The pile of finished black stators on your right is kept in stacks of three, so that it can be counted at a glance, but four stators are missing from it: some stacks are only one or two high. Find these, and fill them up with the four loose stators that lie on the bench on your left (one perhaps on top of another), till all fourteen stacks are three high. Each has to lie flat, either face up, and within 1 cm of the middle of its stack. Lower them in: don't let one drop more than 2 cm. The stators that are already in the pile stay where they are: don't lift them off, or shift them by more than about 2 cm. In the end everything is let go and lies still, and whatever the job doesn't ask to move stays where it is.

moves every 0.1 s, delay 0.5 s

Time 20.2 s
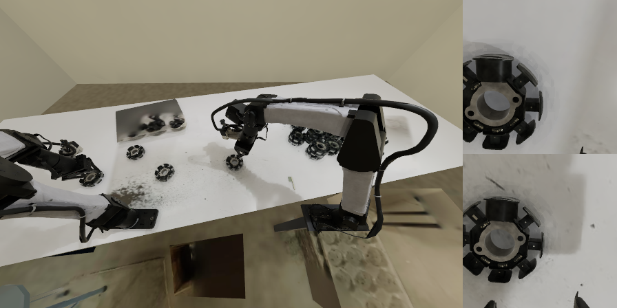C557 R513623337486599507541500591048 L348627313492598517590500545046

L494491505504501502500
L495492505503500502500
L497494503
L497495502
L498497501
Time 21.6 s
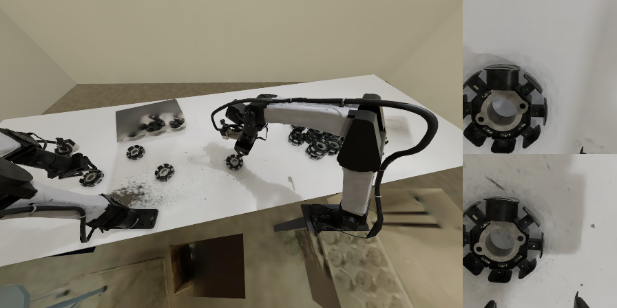C557 R513623337486599507541500591048 L347625314491597521590499544046

R486523498 L502538496496501495500
R491521499 L509531493496501494500
R496518500 L511523492496501494500
R500511500 L510517493497501495500
R504508498 L510515494497501495500
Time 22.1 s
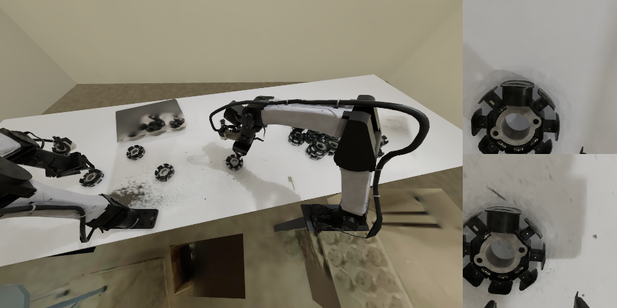C557 R510626337485599507540500592048 L342626316485596524589503545046

R506507497499501498500 L511516493496501495500
R506507497 L509512494497501496500
R506508496498501497500 L506513496498501497500
R506506496498501497500 L503514499
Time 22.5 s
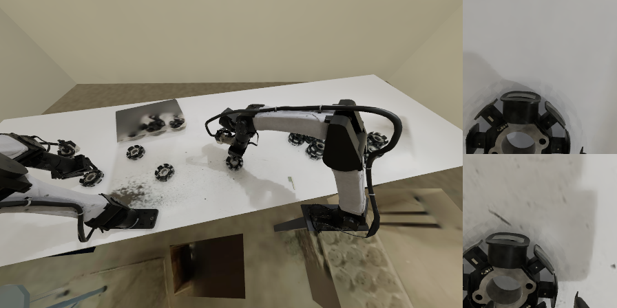C557 R506632338484598507540500592048 L341630317486596523589502545046

R504504497 L501512500
R504507498 L501509499
R503510498 L500507500
R502511499 L500507500
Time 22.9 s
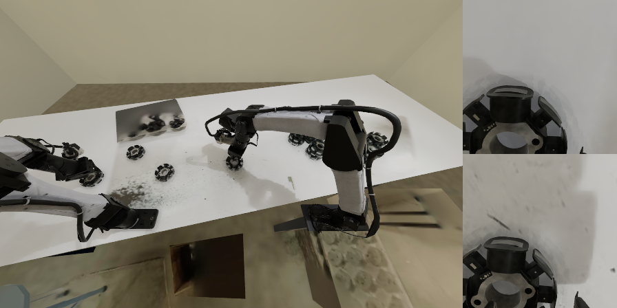C557 R505632338484598508540500592048 L343634315489597521590500544046

R500509501 L501506500
R499508501 L501504500
R499508501 L501503499
R500508501 L501502499
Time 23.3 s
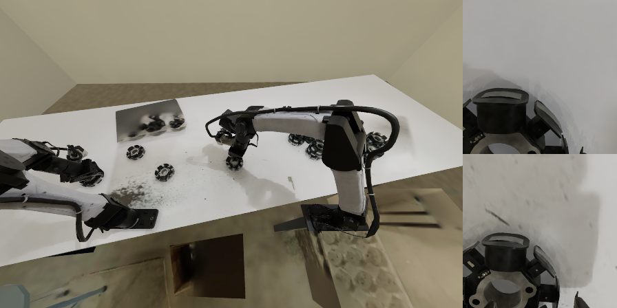C557 R506634337485599506541500591048 L343637315490597521590500544046

R500505501 L501502499
R500503501 L501502499
R499501501 L501502499
L501502499
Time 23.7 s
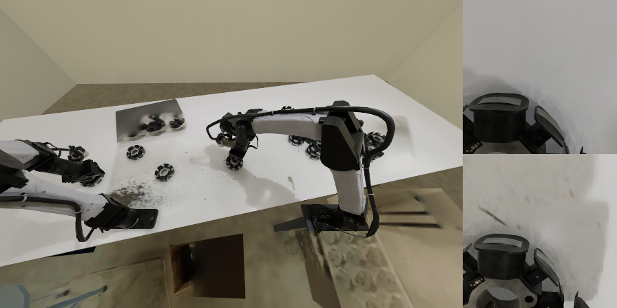C557 R507637337486599506541500591048 L343639315490597521590500544046

L501501499
L501501498
L501501498
L501501498
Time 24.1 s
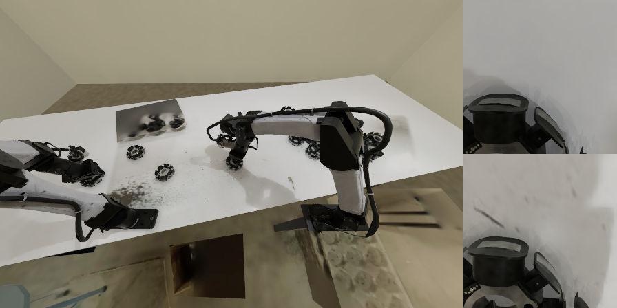C557 R507638337486599506541500591048 L343639315490597521590500543046

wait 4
R500500500500500500460 L500500499500500500460
R500500500500500500460 L500500499500500500460
R501501500500500500467 L500500500500500500465
R501500500500500500467 L500500500500500500465
R501500500500500500467 L500500500500500500465
hold
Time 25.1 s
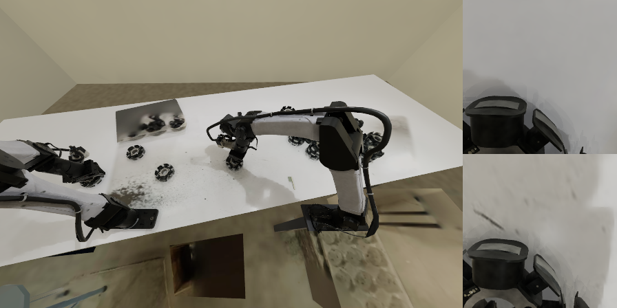C557 R507638337486599506541500591041 L343639315490597521590499543041

hold
R495488504 L495487504
R490476508 L489475509
R497461511 L493460511501501502490
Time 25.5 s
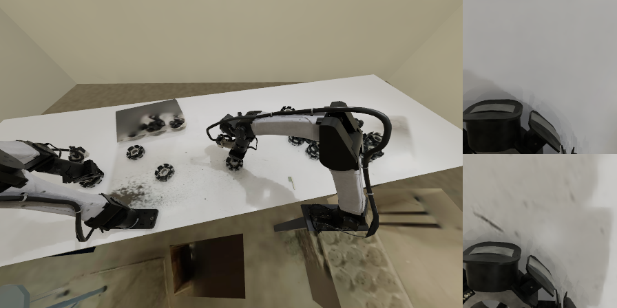C557 R506638337486599506541500591034 L343639315491597521590499543035

R504449515503500504490 L496448516504502506490
R511441517505501506490 L503447517505504509490
R514433519506503507490 L507449519507505510490
R511430521508504509490 L506457518507505510490
R512427522509504511490 L512464516507506508490
R517430520508504510490 L518467516507507508490
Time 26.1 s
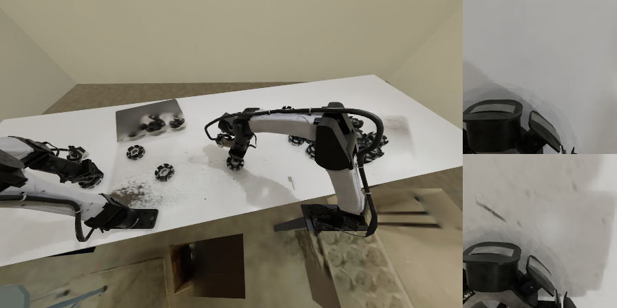C557 R508636336491600502541502591034 L346636313499599516590494544035

R514441517507503509490 L514472515506505507490
R517445518508504509490 L520479512505506506490
R521447516507504508490 L528486510504507504490
R531449515507505507490 L537488509504509504490
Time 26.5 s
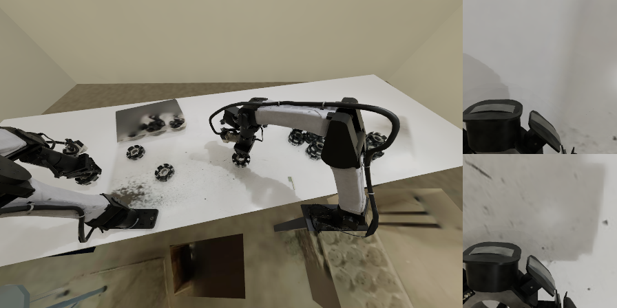C557 R514628337494600500544502590034 L353626314498599516592496539035

R537452516506506507490 L537487510505509504490
R540461514506506506490 L537488509505509504490
R541468512505506505490 L537489509505509503490
R541473511505506505490 L538489508505510503490
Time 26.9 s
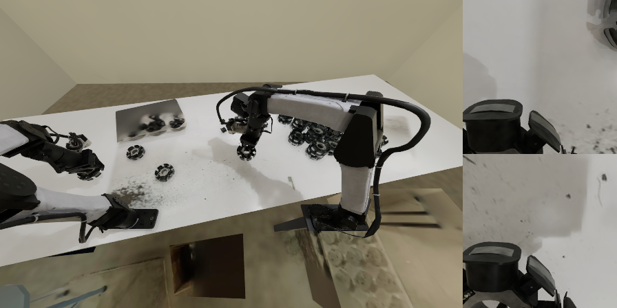C557 R521619340493600502548501588034 L360622316496598518595498532035

R540475512505506506490 L538489509505510503490
R540475513506506506490 L538490509505510503490
R539475512506506506490 L538490509505509502490
R538475512506506506490 L538491508505509502490
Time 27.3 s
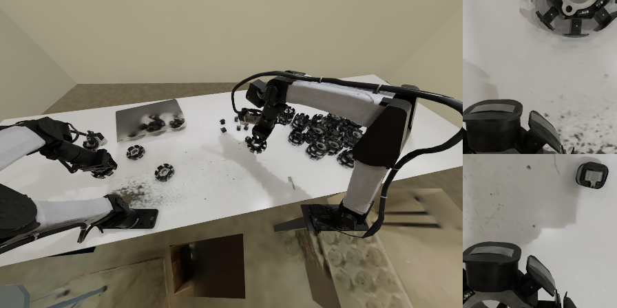C557 R533612344492600504554501584034 L374621317498598519598498519035

R538476512506506506490 L538490508505509501490
R538477512506506506490 L539490508505510501490
R537477511506506505490 L539491508505510501490
R537477511506506505490 L540491508505510501490
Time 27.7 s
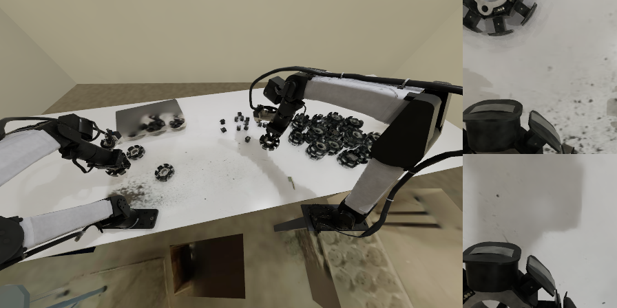C557 R548611347493600505562501579034 L388621318501598519600498504035

R537478511506506505490 L540491509505510501490
R538478511506506505490 L540491510505510500490
R538478511507506505490 L541489513506510499490
R538478510507506505490 L543486515507510499490
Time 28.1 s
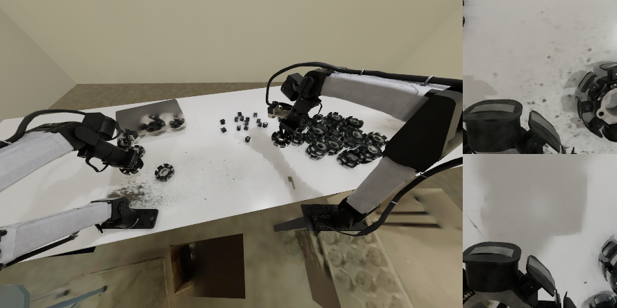C557 R562611350493600506569500573034 L402621319504598519599498488035

R538478511507506504490 L545484518508510498490
R538478511507506504490 L547482519509511497490
R538479512507505504490 L547483518508511497490
R538479512507505504490 L549483517508511497490
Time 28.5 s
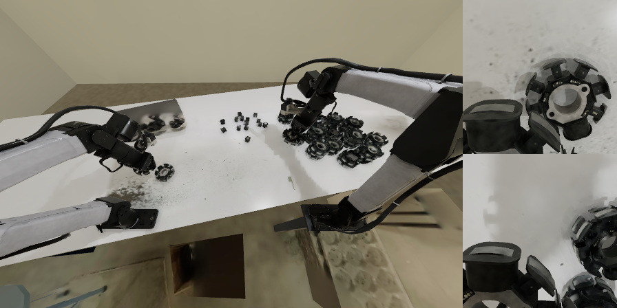C557 R575611353494600506575501566034 L415622317506599515596499473035

R538479513507505503490 L550483517508511497490
R537479515507505503490 L550482516508512496490
R538479517507505503490 L551482516507512496490
R539482517506505503490 L552483515507512496490
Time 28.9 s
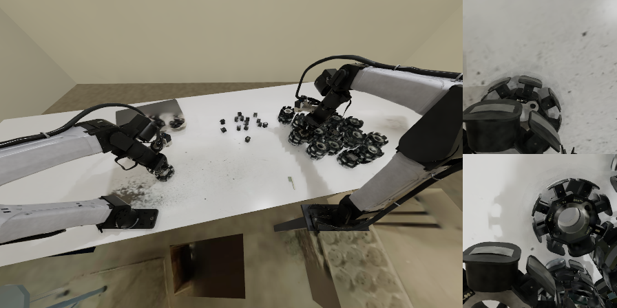C557 R589611356494600507581501558034 L428623318507599514591499459035

R539484516505505502490 L554483515507512495490
R539484516506504502490 L554483514507512495490
R539484516506504502490 L554483513507512495490
R540484516506504502490 L555483512506513494490
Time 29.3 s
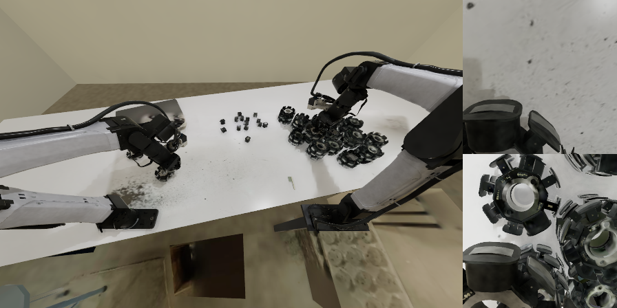C557 R603609358494599509586501551034 L441623319509599513584500446035

R541485516506504502490 L555483512506513494490
R540487516506503502490 L557482511506513494490
R540489515506503501490 L558483509505513494490
R540492515506503501490 L557484508505513494490
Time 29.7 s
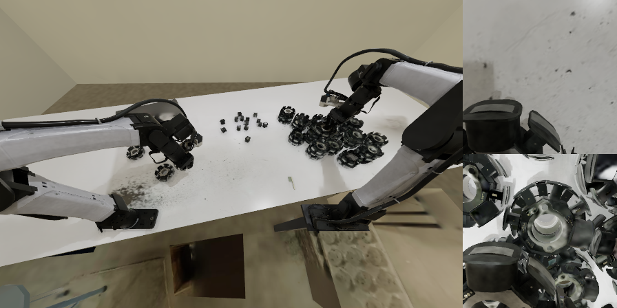C557 R616610361495599509590501544034 L455624321510599512577500436035

R539494515506502501490 L556486506504512494490
R536495514506501501490 L555488505504512494490
R532496512506501501490 L556489504504511494490
R524494511506500501490 L554491504504511494490
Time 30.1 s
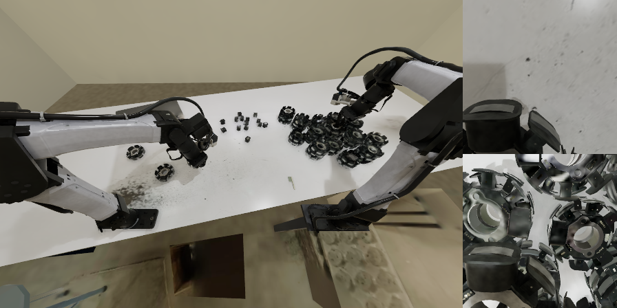C557 R630611365495599510592501538034 L469624323512599511569500427035

R518491510506499501490 L550492503503509494490
R512487509506499501490 L542490502503508494490
R508484508507499501490 L537489502503506494490
R506483508507499501490 L534488502503505494490
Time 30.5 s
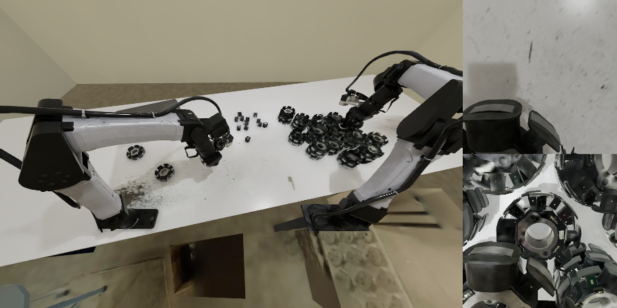C557 R642615367495599510594501534034 L483625325513599511561501420035

R505483507506499501490 L533488502503504494490
R505483507506500500490 L530488500503503494490
R505483507506500500490 L526486500503503494490
R505483506506500500490 L525485500503503494490
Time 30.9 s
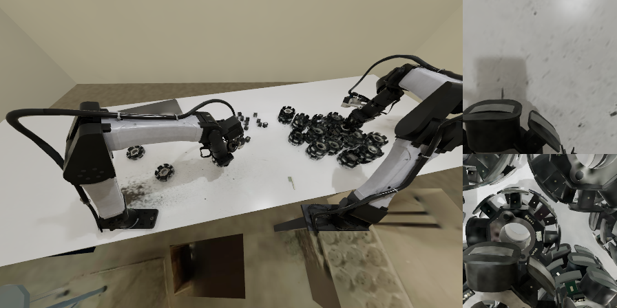C557 R647618368495599509594502534034 L494629326514599510555501417035

R504485505505500500490 L525485501503502494490
R502489503504500500490 L526486500503502494490
R500492501 L526487500503502494490
R499494500 L524486500503502494490
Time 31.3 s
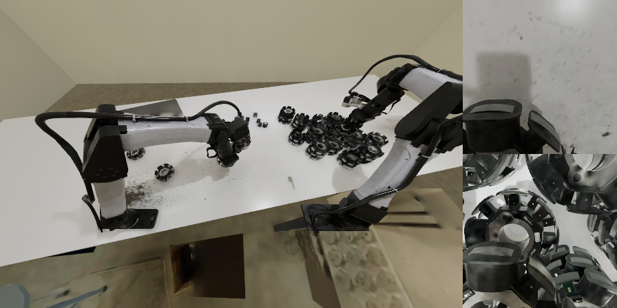C557 R647617369494599510594502535034 L498631326514599510553501415035

R499495499 L521484500503501494490
R500495499 L519482500503501494490
R500495499 L518482500503501494490
R500495499 L518482500503501494490
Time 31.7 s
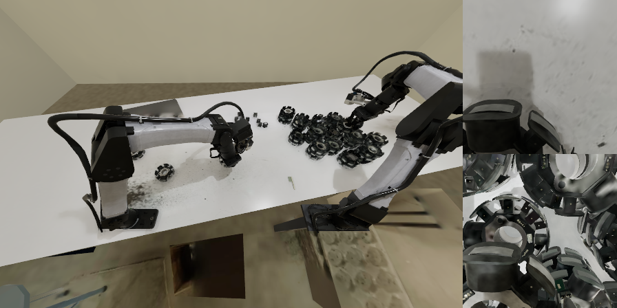C557 R648615370494599514594501535034 L501632326514599509552501415035

R500495499 L518483499503501494490
R500497499 L515485499502501495490
L508491500501500496490
R500502499 L504494501
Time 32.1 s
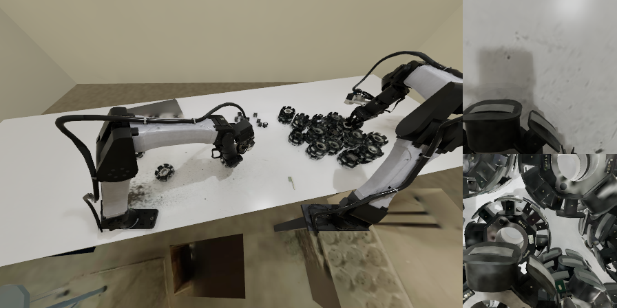C557 R648615370493599514594501535034 L502632326514599509552501415035

R500503499 L501496501
R500503499 L501497501
R500503499 L501497501
R500502499 L500497501
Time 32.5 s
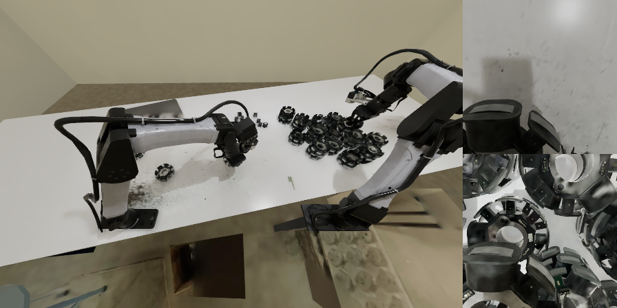C557 R648613370494599515594500535034 L506629326518598511551500414035

L500497500
L500497500
L499497500
L499497500
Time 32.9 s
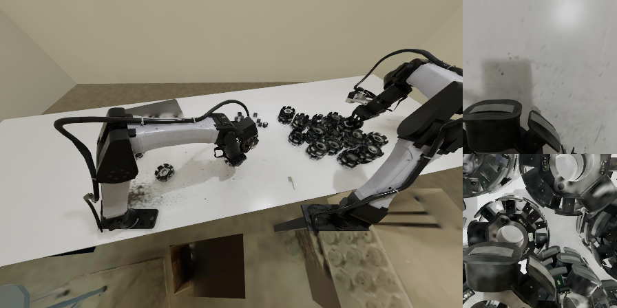C557 R648613370494599515594500535034 L507629326518598511552500414035

L500498500
L500498499
L499498500
L499498500
L499498500
L499498499
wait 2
L499502500
L499502500
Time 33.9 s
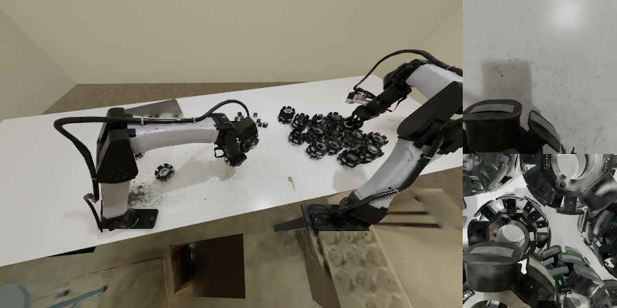C557 R648613370494599515594501535034 L507629326519597511552500414035

L499502500
hold
R496504509 L503510499
R491508517 L508518500
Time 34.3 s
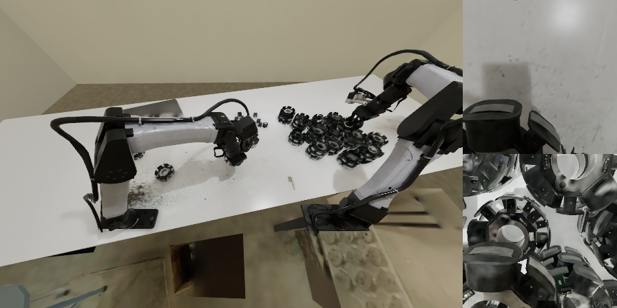C557 R648613370494599515594500535034 L507628326520597512552500414035

R491514520 L507526500
R491521520 L505536499499500503490
R492522514 L500541496498500505490
R493518508496501502490 L497542495497500507490
R494516504496501502490 L496533496497500506490
R495514504496500502490 L497525497498499505490
R495512504497500501490 L497520498498499504490
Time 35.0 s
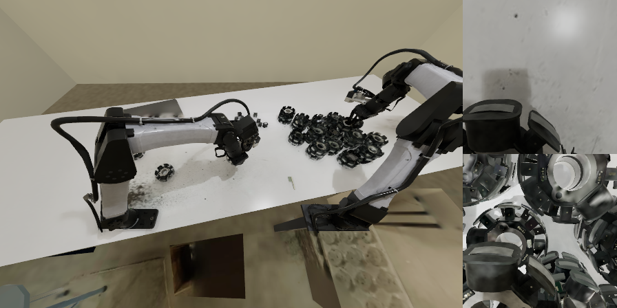C557 R647614373495598517594499535034 L510628327524596514552500414035

R495512505497500501490 L497520497498499504490
R495515504 L498520497498500504490
R497514503 L497520497498500504490
R500509502 L498517498498500504490
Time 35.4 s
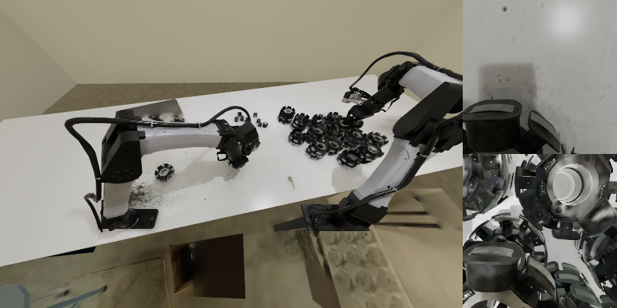C557 R647616374495598517594499535034 L510634327523596513551500414035

R500512498 L498511499
R499514496 L500504500
R499516495
R499514495 L501497500
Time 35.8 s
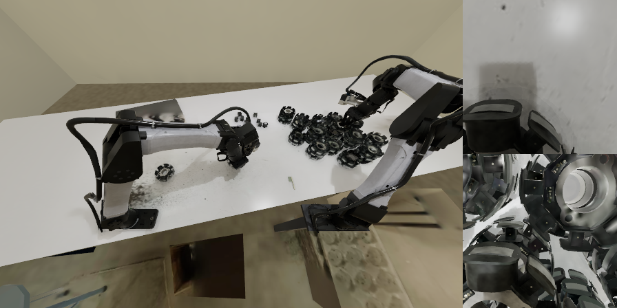C557 R646619375494599515594501535034 L510636327522597513551500414035

R499514496 L501497500
R499514496 L501498500
R499513495 L501497500
R498510495 L501498501
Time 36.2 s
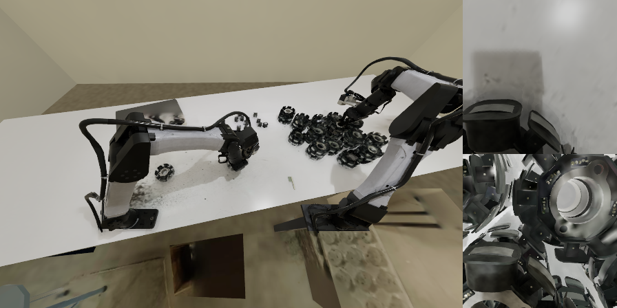C557 R646621376494598516594500535034 L509640326519598511551500414035

R499507496 L502498501
R499507496 L502498501
R499507496 L502498501
R499507496 L502498501
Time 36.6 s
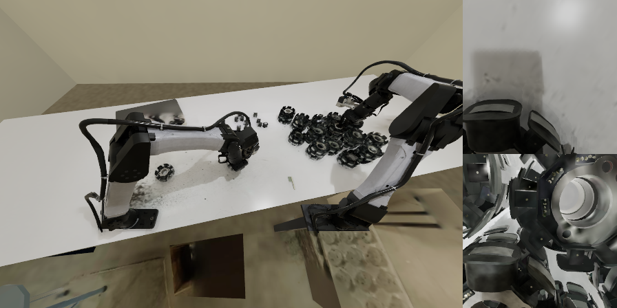C557 R646623376494598516594500535034 L509640326519598511551500414035

R499504497 L502498501
R500502499
hold
hold
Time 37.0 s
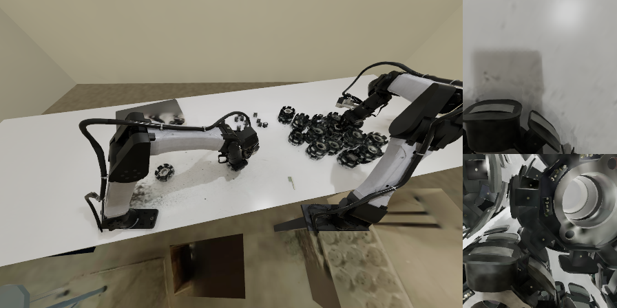C557 R646624376494599516594500535034 L509640326519598511551500414035

hold
R500501499500500500514 L499501500500500500514
R500501500500500500509 L499501500500500500512
R500500500500500500508 L499501500500500500511
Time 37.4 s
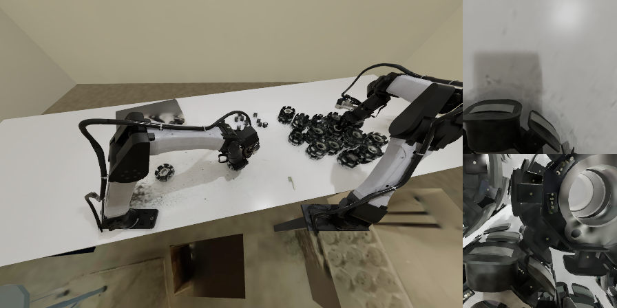C557 R646625375494599515594501535034 L510639326519597511551500414035

hold
hold
hold
hold
R503488506 L505488503
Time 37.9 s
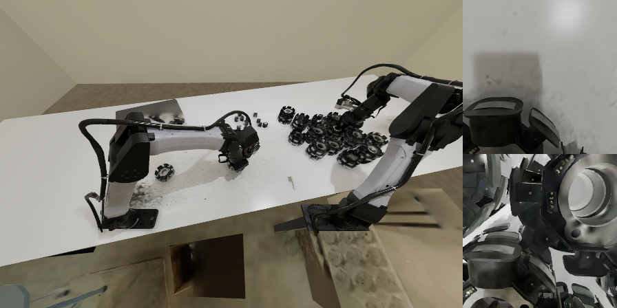C557 R646625375494599515594501535044 L510639326519597511551500414047

R505475513 L511476506
R506460515 L512462507
R505454512 L508460504
R493460503 L493467502500499501500
R484468500 L484471504500497500500
R471482494500498500500 L470478504500496501500
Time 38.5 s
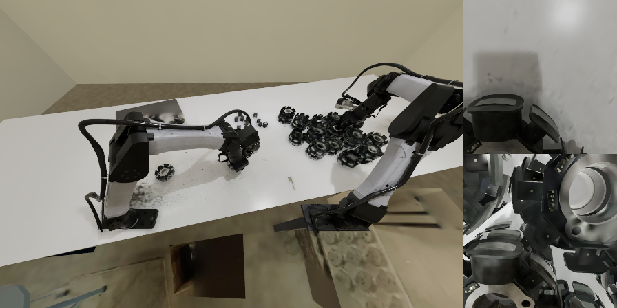C557 R646623375493599513594502535043 L510636326519598511551500414047

R465481491 L462476506501494499500
R463482487503498498500 L454482509501492499500
R463484486504499498500 L452490511501491499500
R463488484502499498500 L451497510500490501500
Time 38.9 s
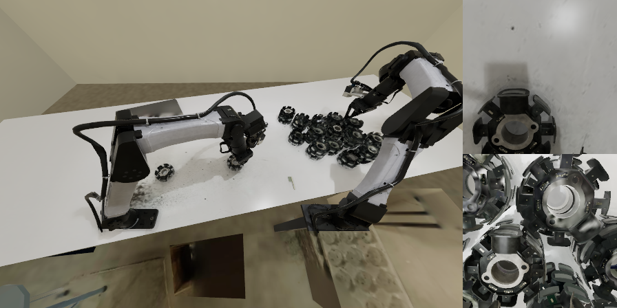C557 R646610378494599514594501535043 L512623327519597511551500414047

R464492484501499499500 L451499508499490501500
R464494485501499499500 L452498509500489501500
R465494486502499499500 L452498508500489500500
R465493486502499498500 L452498508501489500500
